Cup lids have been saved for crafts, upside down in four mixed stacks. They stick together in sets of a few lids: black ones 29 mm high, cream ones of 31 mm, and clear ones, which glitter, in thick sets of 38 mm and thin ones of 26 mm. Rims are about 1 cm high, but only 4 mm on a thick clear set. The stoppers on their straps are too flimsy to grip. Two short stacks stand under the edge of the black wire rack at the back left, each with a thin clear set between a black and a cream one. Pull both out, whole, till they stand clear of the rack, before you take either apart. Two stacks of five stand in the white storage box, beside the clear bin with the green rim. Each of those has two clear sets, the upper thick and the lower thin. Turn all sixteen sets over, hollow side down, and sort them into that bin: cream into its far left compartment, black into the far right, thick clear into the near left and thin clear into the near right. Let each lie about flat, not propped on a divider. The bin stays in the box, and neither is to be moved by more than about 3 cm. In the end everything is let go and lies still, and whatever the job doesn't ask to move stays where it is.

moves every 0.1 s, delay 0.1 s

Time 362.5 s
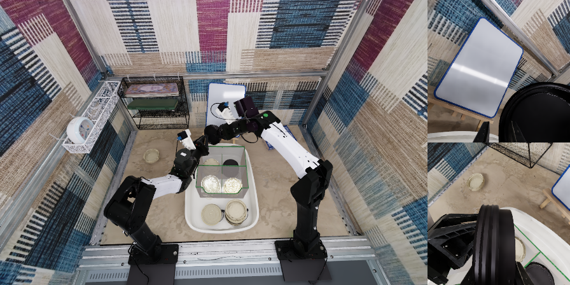C550 R503649388432564537566530569027 L487663397536493593570436468020

R503500504 L491499485
R505502507 L485496475
R508503510 L481492469501499499500
R511505509501498496490 L483481473504499498506
R513506506503496492490 L485474479506499497506
R512509503504494488490 L488468484507499496500
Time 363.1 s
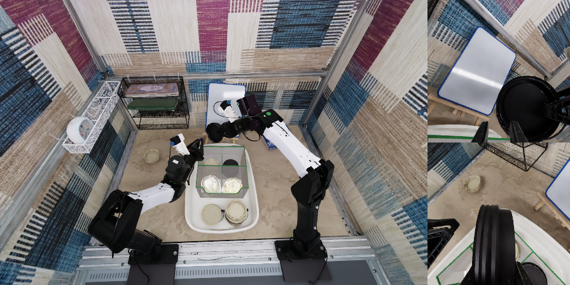C550 R506646390432563539565526571027 L481655386535486592568436464025

R510517502501495488490 L491481490504499498500
R512525503501495485490 L493482488503500499500
R514528502501495482490 L494482485502501501500
R514526502502495482490 L495482484502502501500
R515525500504494479490 L501490481498504506500
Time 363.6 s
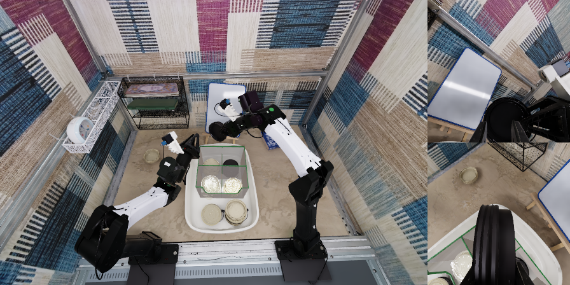C550 R510646389438568539561511578027 L478640380534474590565437457025

R516526498505493476490 L509502481493507511500
R516528497506492473490 L516520482486509517500
R515529495507491471490 L521530483482510520500
R514531493507490471490 L523537483479510522500
R515531494507490470490 L523543482478510524500
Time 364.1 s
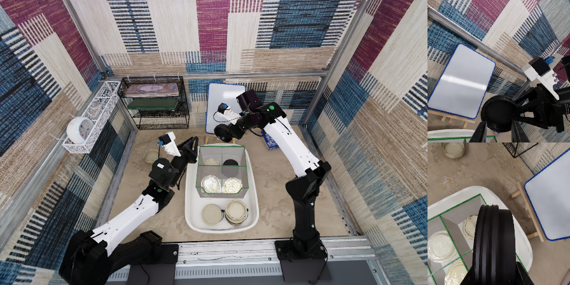C550 R515648388451576542554488583027 L479639372543485589569442457025

R516530495508491471490 L520547480477510524500
R517530494508491470490 L518548478478510524500
R517530493508491471490 L516549475478510524500
R517521493511490472490 L514549473479510524500
R517516493513490474490 L512548471479510524500
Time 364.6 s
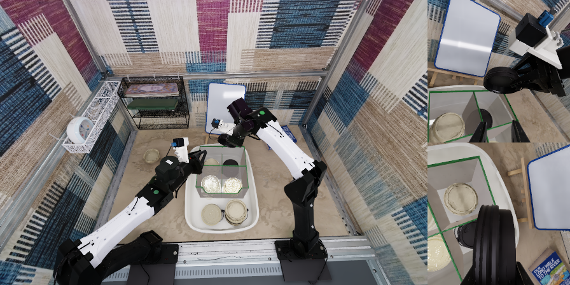C550 R519659384474586544531464588027 L487654362554522581578452460025

R515514496514490475490 L509546470480509524500
R512519500514491476490 L506545469480508524500
R510525503514491476490 L504547469481508525500
R507520504511495482490 L501549470481507526500
R505509506508498489490 L499550469481506526500
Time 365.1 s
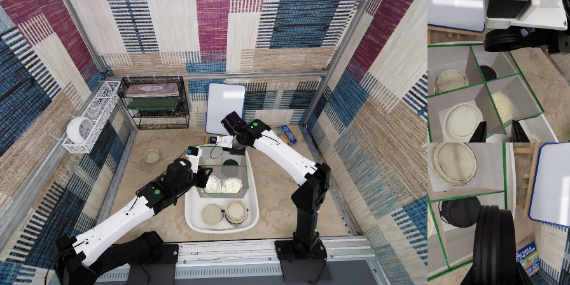C550 R523668380491585552505448585027 L492667350555552565583465458025

R503498507507500496490 L496548469482505526500
R504498505505501498490 L493547469482505526500
R504500502503501498490 L489547471483504527500
R504502501502501498490 L487546471483503527500
R503503500 L487534480488501520500
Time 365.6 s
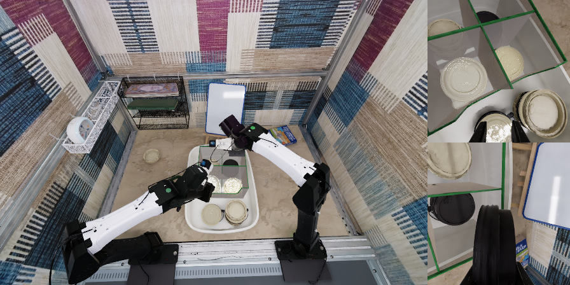C550 R523667382493582557503443582027 L492682338542579546587480454025

R502503500 L484531481488500519500
L482528483489499518500
L484527484490499518500
L484525485490498517500
L484521488492497515500
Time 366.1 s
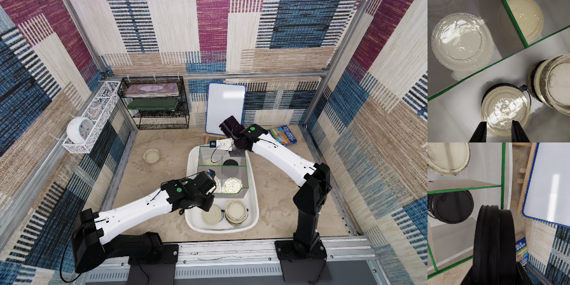C550 R524668382494582558503442582027 L488692331527590533588491453025

L484518490493497513500
L485516491494497512500
L486515493494497511500
L487515493495497510500
L488514493495497510500
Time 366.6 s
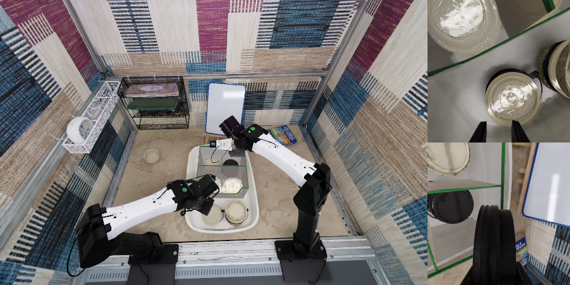C550 R524668382494582558503442582027 L485696328519594528588496453025

L489513493495498509500
L490514492494499509500
L490513493495499508500
L491511493496499507500
L492509494496499506500
